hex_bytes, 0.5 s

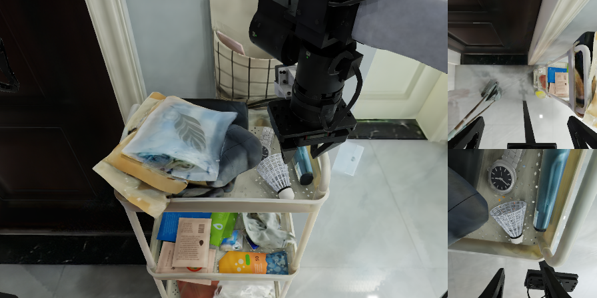R 116 356 327, 2 100 8, 98 -4 17, 43. L -336 249 355, 2 89 46, 100 -2 0, 95. Camera 470, 0 73 69, 100 0 0

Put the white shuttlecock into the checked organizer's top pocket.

80C7E994B80977B7E18C9800800800800800800000
